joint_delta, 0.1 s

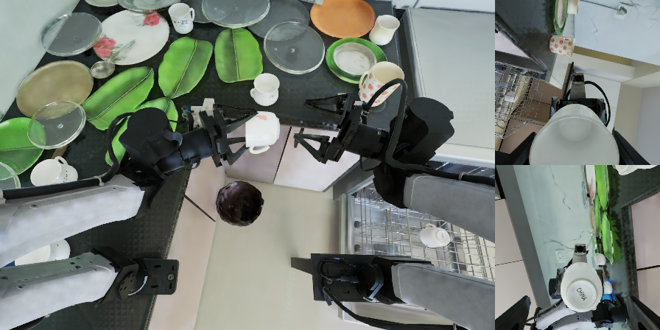R joints -1 84 23 49 -67 89, 299 -108 165, 39 92 -8, -20 0 -98, 91. L joints -26 85 23 54 38 -96, 286 3 163, 43 -89 -11, 22 -1 98, 72. Camera 54 -3 553, 36 2 -93, 2 -100 -1

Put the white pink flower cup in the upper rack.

R518474482514503564501 L500500503501510500495
